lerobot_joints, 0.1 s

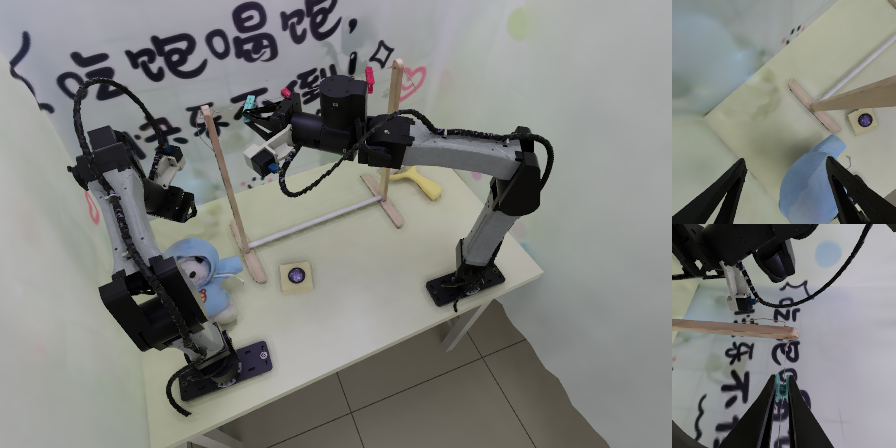R joints 61 89 92 -4 11 -90, 269 109 448, 65 76 -3, 1 2 100, 15. L joints 9 81 86 -76 16 41, 298 307 239, 36 -23 -90, -58 -82 -2, 79. Camera -295 157 878, 55 -20 -81, -35 -94 0
{"right_j1.pos": 60.8, "right_j2.pos": 89.0, "right_j3.pos": 91.9, "right_j4.pos": -4.5, "right_j5.pos": 11.1, "right_j6.pos": -89.9, "right_grip.pos": 16, "left_j1.pos": 8.7, "left_j2.pos": 80.6, "left_j3.pos": 85.9, "left_j4.pos": -75.8, "left_j5.pos": 16.4, "left_j6.pos": 41.4, "left_grip.pos": 85}

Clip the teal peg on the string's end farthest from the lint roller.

{"right_j1.pos": 60.8, "right_j2.pos": 89.0, "right_j3.pos": 91.9, "right_j4.pos": -4.5, "right_j5.pos": 11.0, "right_j6.pos": -89.9, "right_grip.pos": 10, "left_j1.pos": 8.7, "left_j2.pos": 80.6, "left_j3.pos": 85.9, "left_j4.pos": -75.8, "left_j5.pos": 16.4, "left_j6.pos": 41.4, "left_grip.pos": 86}
